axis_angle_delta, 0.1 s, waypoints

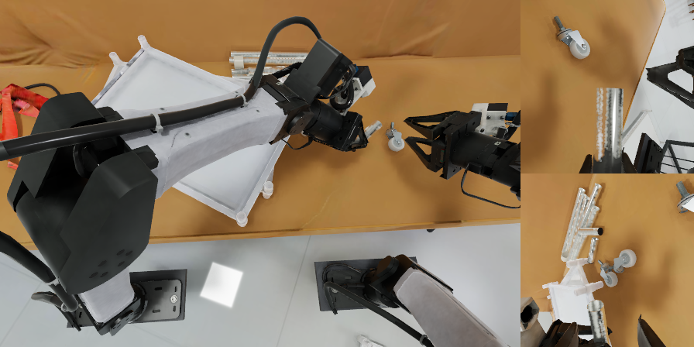R 275 -310 163, 72 37 -59, -46 -38 -80, 42. L 275 -217 130, -8 -82 -57, -64 -40 66, 19. Camera 50 0 556, 36 -4 -93, -5 -100 2

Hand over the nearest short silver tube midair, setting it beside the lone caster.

right position: -0.1 -4.0 1.6; rotation: -0.23 -0.23 -0.95 7.4; gripper: 4.2
left position: -0.5 -1.5 -1.9; rotation: 0.70 -0.70 -0.12 8.2; gripper: 0.0
